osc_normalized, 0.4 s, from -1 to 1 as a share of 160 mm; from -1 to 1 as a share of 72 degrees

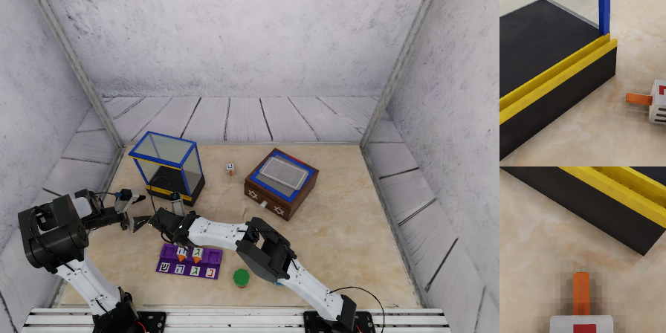R 329 200 36, 69 22 -70, 29 -96 -1, 58. L 351 327 78, 49 -79 -37, -86 -51 -6, 91. Camera -141 -46 879, 65 0 -76, 0 -100 0

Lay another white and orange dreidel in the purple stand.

[0.030, 0.009, -0.032, 0.000, 0.000, 0.000, -0.26, 0.000, 0.000, 0.000, 0.000, 0.000, 0.000, -1.00]
